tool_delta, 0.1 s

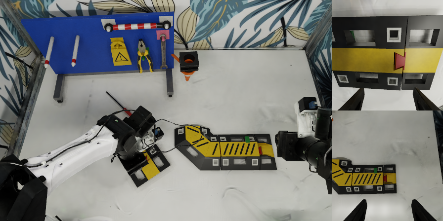R 315 642 257, 1 82 58, 100 0 -2, 63. L -129 788 256, -2 100 8, 55 8 -83, 69. Camera 861, -2 88 48, 100 2 0

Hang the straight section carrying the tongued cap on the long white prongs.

R500500500500500500499 L497502516498499499501
